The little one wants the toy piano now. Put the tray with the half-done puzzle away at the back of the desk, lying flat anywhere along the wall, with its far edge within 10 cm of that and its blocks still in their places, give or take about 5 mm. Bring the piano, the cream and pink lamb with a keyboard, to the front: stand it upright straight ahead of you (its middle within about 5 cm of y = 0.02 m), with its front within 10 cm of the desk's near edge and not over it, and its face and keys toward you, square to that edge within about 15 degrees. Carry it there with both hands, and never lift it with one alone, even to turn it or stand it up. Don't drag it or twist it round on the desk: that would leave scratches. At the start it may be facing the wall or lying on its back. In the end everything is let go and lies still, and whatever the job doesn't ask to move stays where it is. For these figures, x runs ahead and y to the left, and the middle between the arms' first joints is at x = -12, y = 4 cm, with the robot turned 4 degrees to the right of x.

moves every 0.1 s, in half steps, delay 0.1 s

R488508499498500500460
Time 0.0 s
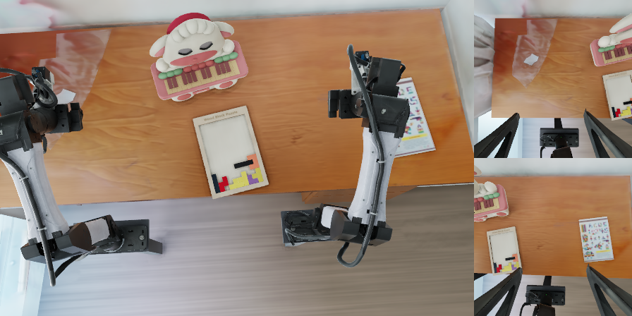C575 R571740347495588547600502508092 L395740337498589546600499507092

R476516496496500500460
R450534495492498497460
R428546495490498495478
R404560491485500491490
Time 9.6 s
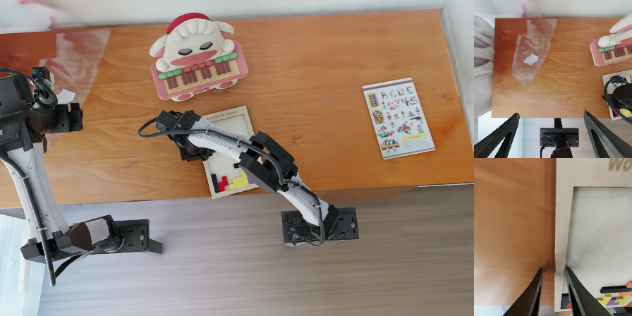C575 R475814331506600501597494525031 L395741337498589546600499507092

R516528501
R518528501498500494500
R518528499498500494500
R518528499496500494500
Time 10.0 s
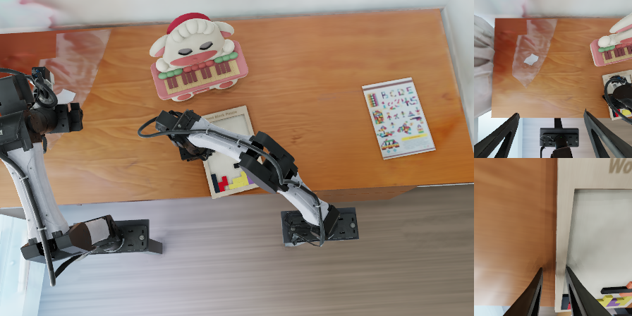C575 R474814331506600501597494525031 L395741337498589546600499507092

R518528499496500494500
R518528499496500494500
R518528499496500494500
R518528499496500494500
R518528499496500494500
R518528499496500494500
R518528499496500494500
R518528499496500494500
R518522499496500494500
R518516499498500494500
R518502499498500494500
R518486499496500494500
R518490501498500494500
R512496505
R510508505
R510516505
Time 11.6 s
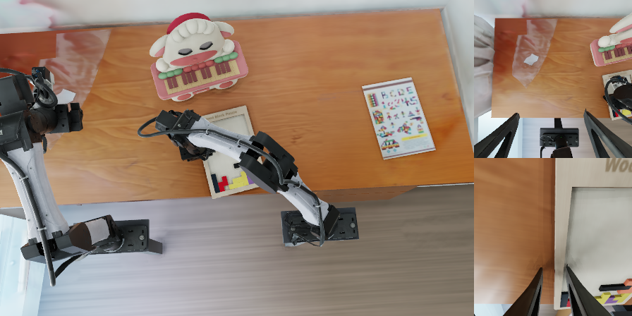C575 R475813331507600501596493525031 L395741337498589546600499507092

R514522503
R516526501
R520526499498500494500
R522528500496500494500
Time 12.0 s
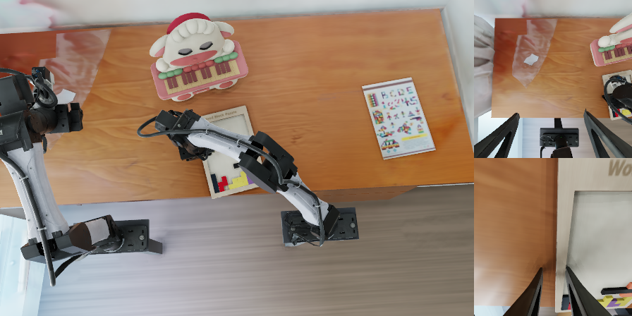C575 R474814332505600501597494525031 L395741337498589546600499507092

R522528498496500494500
R522528498496500494500
R522528498497500492500
R522528498497500492500
R522528498496500494500
R522528498496500494500
R522528498497500492500
R522528498497500492500
R522528498496500494500
R522528498496500494500
R522528498497500492500
R522528498497500492500
R522528498496500494500
R522522498496500494500
R522518498497500492500
R522502498497500492500
R522486498496500494500
R516490501
R510496505
R508504507
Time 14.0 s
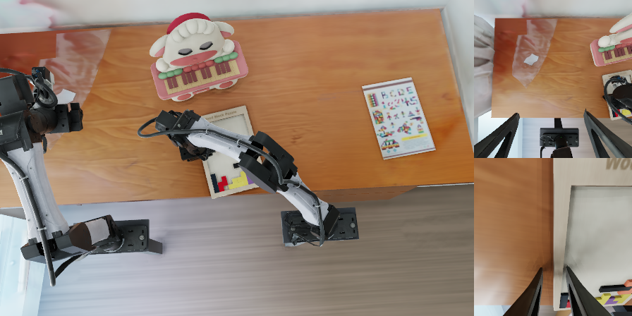C575 R475814331507600501596493525031 L395741337498589546600499507092

R510516505
R512520503
R514524501
R518526499498500494500
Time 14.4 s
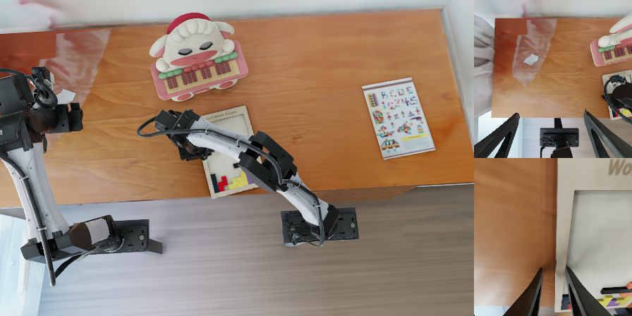C575 R474814332506600501597494525031 L395741337498589546600499507092

R518528499498500494500
R518528499496500494500
R520528497496500494500
R520528497496500494500
R520528497496500494500
R520528497496500494500
R520528497496500494500
R520528497496500494500
R520528497496500494500
R520528497496500494500
R520528497496500494500
R520528497496500494500
R520528497496500494500
R520528497496500494500
R520522497496500494500
R520518497496500494500
R520502497496500494500
R520486497496500494500
R518490499498500494500
R512496503
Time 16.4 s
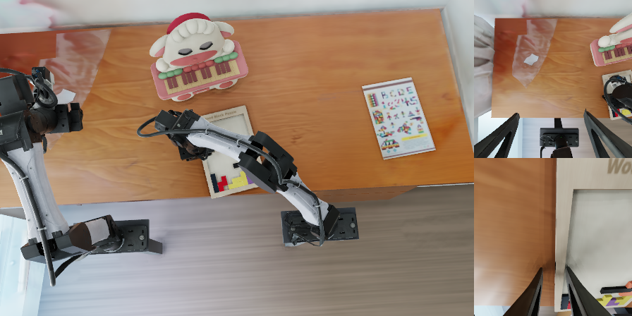C575 R474814331506600501597494525031 L395741337498589546600499507092

R508506505
R510514505
R512520503
R514524501
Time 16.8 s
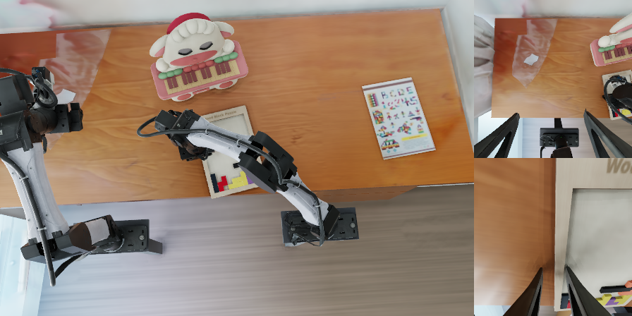C575 R474814332506600501597494525031 L395741337498589546600499507092

R520526497496500494500
R520530497496500494500
R520530497497502492500
R522528496497500492500
R520528497497500492500
R520528497497500492500
R520528497497500492500
R520528497497502492500
R520528497496500494500
R520528495496500494500
R520528495497500492500
R519528493497500492500
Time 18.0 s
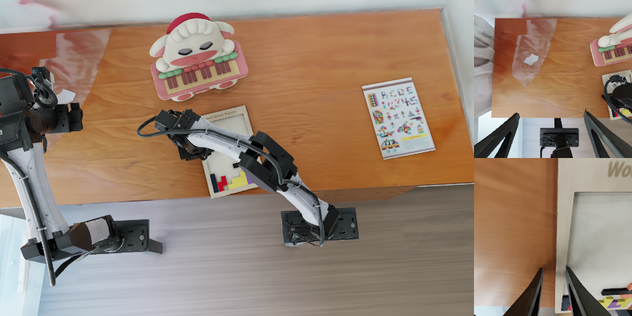C575 R473814332505600502597495525031 L395741337498589546600499507092

R518528495497500492500
R520528495497500492500
R520528495497500492500
R520518495497500492495
R520508495497500492495
R518506495496500494493
R514504495496500494495
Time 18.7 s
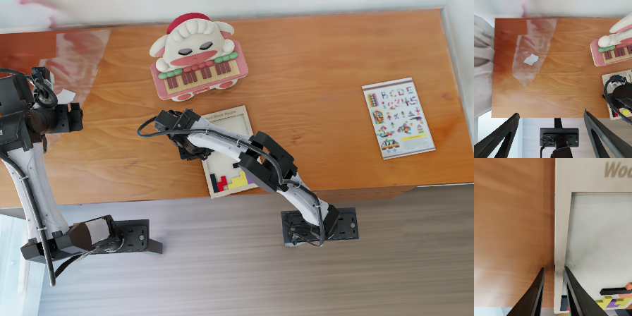C575 R474814332506600502597494525026 L395741337498589546600499507092

R514504495496500494492
R512504495496500496494
R510504497496500496481
R510504497496500498483
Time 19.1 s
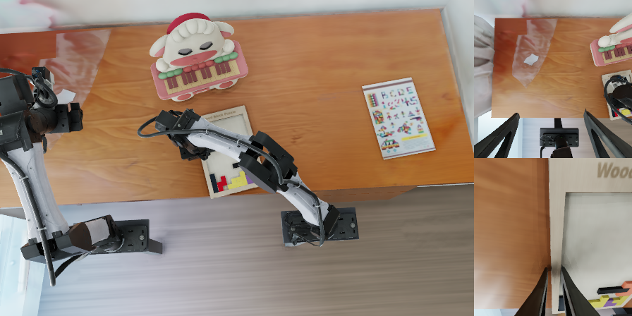C575 R475814332507600503596492525015 L395741337498589546600499507092

R508504495494500498488
R506504494494500498488
R504504494496500498488
R502498494
R502492494
R502484496
R502474496
R500464498
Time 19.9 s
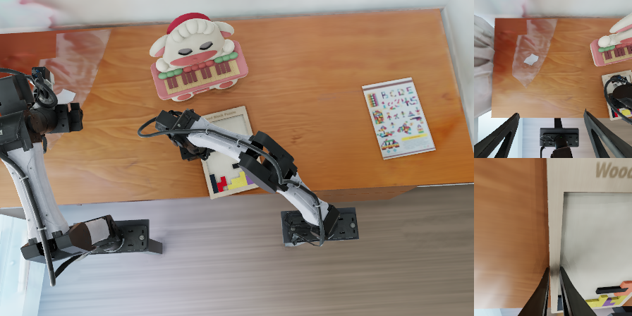C575 R475814332508600502596491525013 L395741337498589546600499507092

R496458502
R492456505
R487456511506500506490
R487460515508500507490
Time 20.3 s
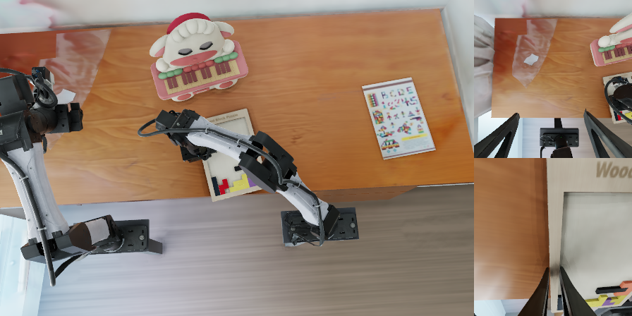C575 R477812329511599497596490526013 L395741337498589546600499507092

R487462517510500507490
R489464517510500507490
R489466517510500507490
R489466517510500507490
R491466517510500507490
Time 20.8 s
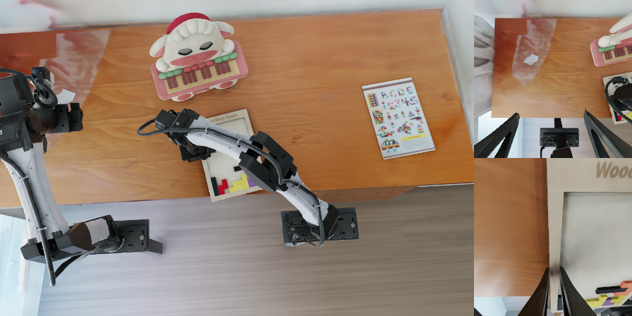C575 R476811329510599496596491526013 L395741337498589546600499507092

R493468516510500505490
R497474512508500505490
R497476512508500503490
R499480510508500503490
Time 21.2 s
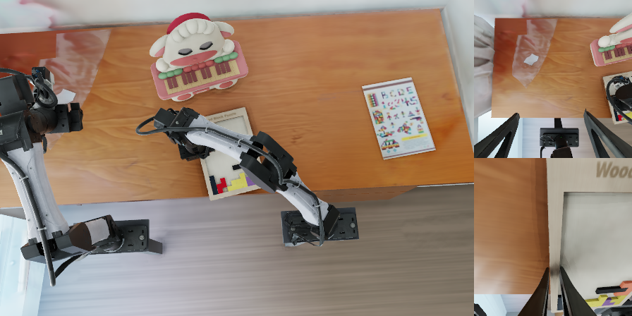C575 R475810330509600498596492526013 L395741337498589546600499507092

R499480508506500502490
R500484506
R498488504
R498492502
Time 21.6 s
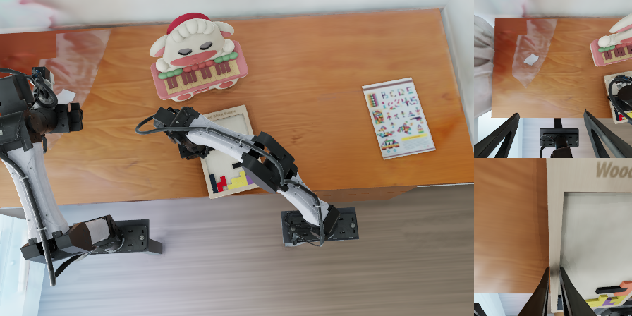C575 R475808331508600500596492525013 L395741337498589546600499507092

hold
hold
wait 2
R508500501500498502490
R516500503500496502490
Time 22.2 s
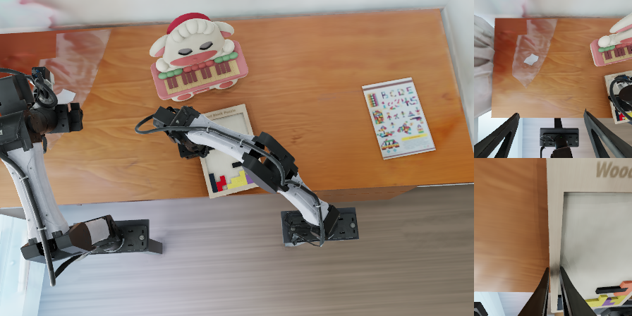C575 R475807331508600500596492525013 L395741337498589546600499507092

R538502507500490500490
R555510510498484498490
R579516514496476494490
R595516519496470494490
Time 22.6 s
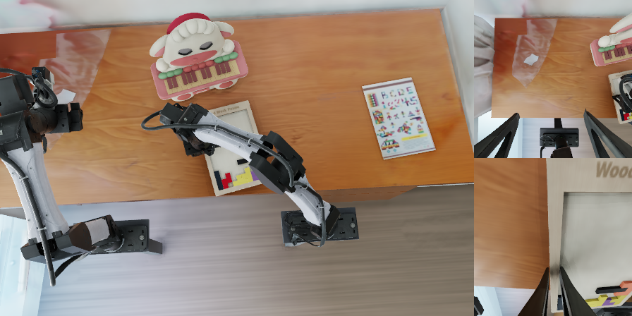C575 R480805333506600502596494529013 L395741337498589546600499507092

R612512526498460494490
R624510531498452496490
R632510535498444496490
R634514535496440494490
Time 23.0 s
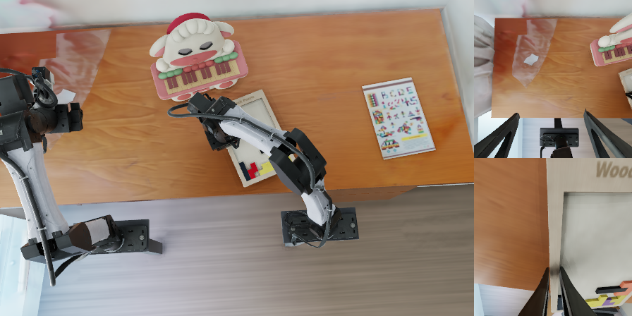C575 R498804339505600503591494542013 L395741337498589546600499507092

R630518539496436494490
R625520541496432494490
R619520546494430494490
R613520548494428494490
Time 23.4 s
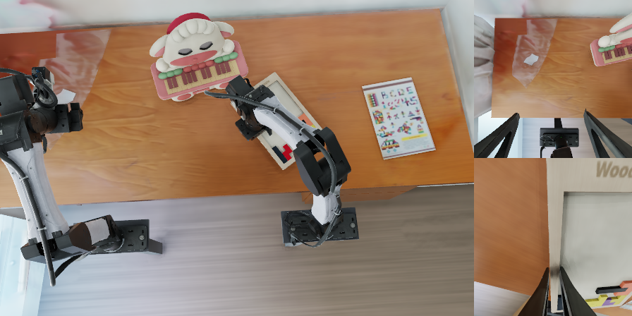C575 R519803348504600505578494563013 L395741337498589546600499507092

R604522555494428494490
R600522559494426496490
R591522572494428498490
R582524590496428500490
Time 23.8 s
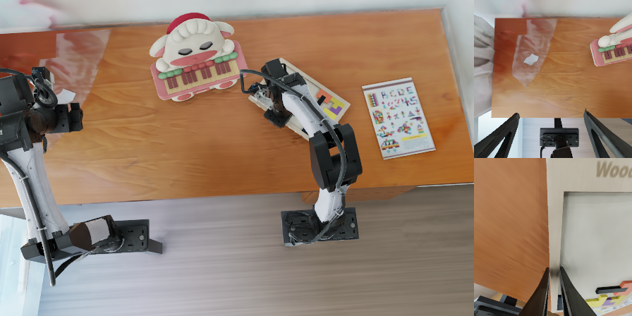C575 R538802359504600506557493582013 L395741337498589546600499507092

R571532599494428500490
R567538599490428499490
R559540602490432501490
R553540604490436501490
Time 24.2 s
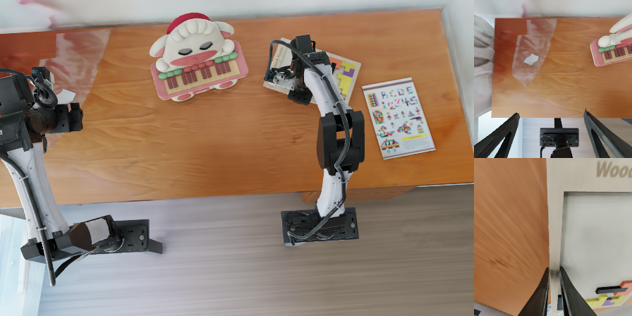C575 R553801377504599509531490595013 L395741337498589546600499507092

R539546597490444503490
R530554588492450505490
R517560571491458507490
R510564557491466507490
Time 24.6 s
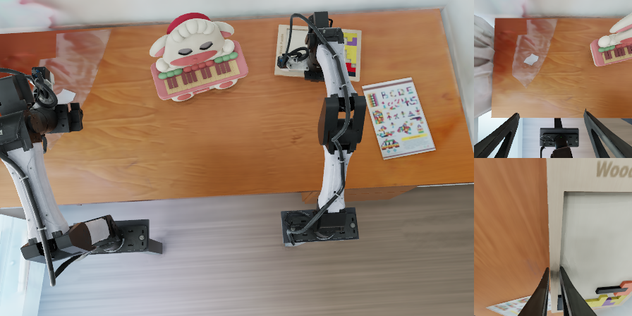C575 R563803394504599509507490599013 L395741337498589546600499507092

R501562538491474507490
R496560526491480509490
R491558509489486509490
R490560501491492509490
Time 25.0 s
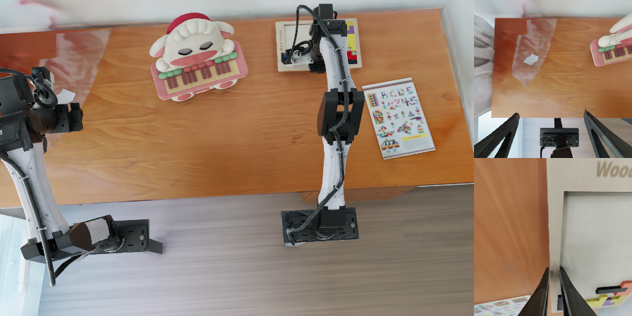C575 R566806401504599510496491599013 L395741337498589546600499507092

R488562495491494509490
R487566491489496509490
R487564489487496509490
R487562487487498509490
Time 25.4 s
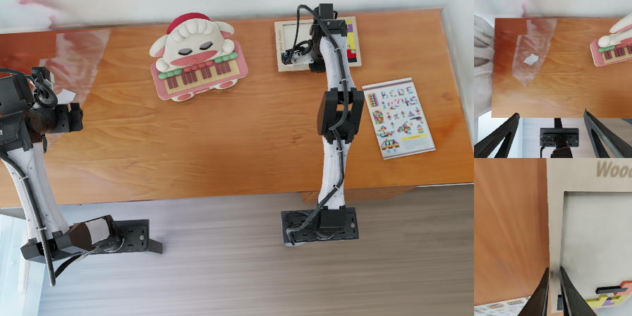C575 R566807402504599510494490599013 L395741337498589546600499507092

R487560487487498509514
R487560487487498509506
R487560487487498509500
R489560487487498509500
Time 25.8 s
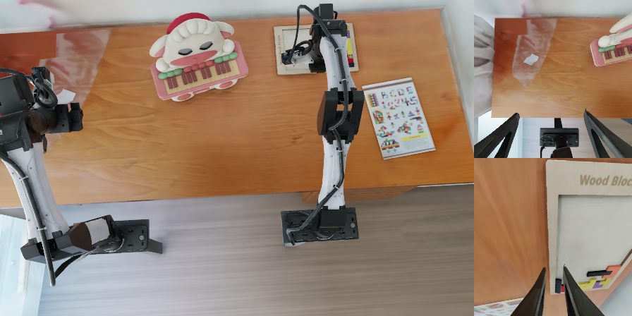C575 R566807403503599511494490599020 L395741337498589546600499507092

R489558485487498507500
R493546485488498505500
R495522492494498504500
R496508498498500502526
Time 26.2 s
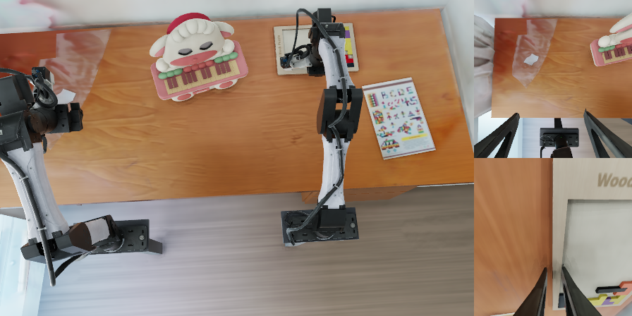C575 R565813401500600506494494600019 L395741337498589546600499507092

R498506496498500502526
R498498498498500500512
R498488500
R500480502
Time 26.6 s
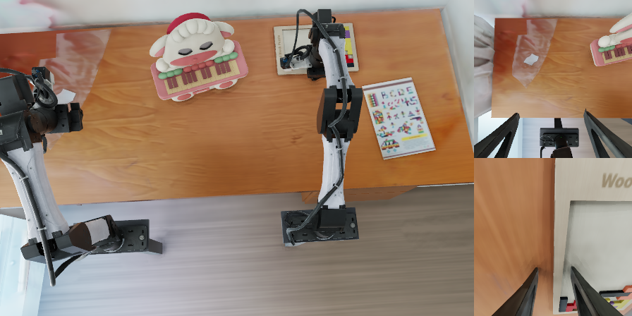C575 R564814401499600505493495600044 L395741337498589546600499507092

R500472504
R500460506
R499446512506500498500
R499450514508500499500
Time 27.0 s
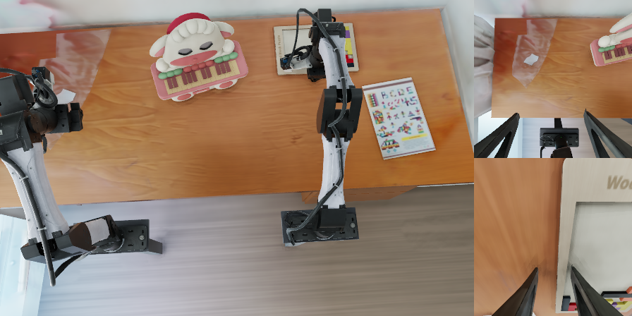C575 R564812399499600502493498600044 L395741337498589546600499507092

R499464516508500499500
R499476510506500498500
R499476510506500498500
R499476510506500498500
